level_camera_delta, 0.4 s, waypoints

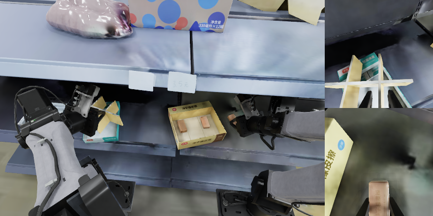R 292 548 388, -26 74 62, 93 1 38, 25. L -197 459 355, 33 55 77, 91 4 -42, 24. Camera 574, 2 77 64, 100 -2 0

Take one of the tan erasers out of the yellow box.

R492502499502494501490 L500500500500499501499
